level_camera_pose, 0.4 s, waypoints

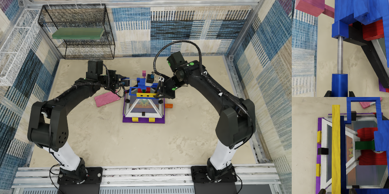R 40 707 432, -61 80 1, 5 3 100, 24. L -128 733 542, 65 57 51, -4 69 -72, 16. Camera 898, -2 86 51, 100 2 0
R510677358439580501505503600024 L468683386565557551496569428016

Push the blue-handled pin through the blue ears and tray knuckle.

R516669357440580502504501600025 L468683386565557551496569428000
